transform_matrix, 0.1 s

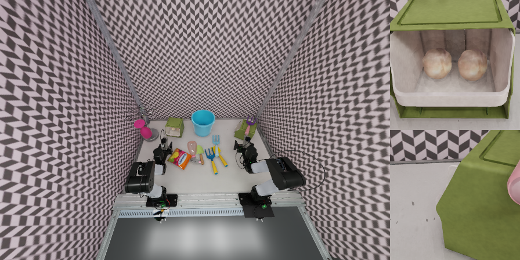R 379 -294 115, 98 -8 -20, -8 -100 2, 93. L 377 293 123, 98 -12 -18, -13 -99 -4, 49. Camera -122 75 875, 64 0 -77, -1 -100 -2
right matrix: 0.201 -0.077 0.976 0.379 0.000 -0.997 -0.079 -0.294 0.979 0.016 -0.201 0.115; gripper: 0.093
left matrix: 0.174 -0.134 0.976 0.377 -0.064 -0.990 -0.124 0.293 0.983 -0.041 -0.181 0.123; gripper: 0.049

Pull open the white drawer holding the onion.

right matrix: 0.267 -0.171 0.949 0.393 0.003 -0.984 -0.178 -0.284 0.964 0.050 -0.262 0.130
left matrix: 0.184 -0.265 0.946 0.389 -0.273 -0.939 -0.210 0.293 0.944 -0.220 -0.245 0.137; gripper: 0.042
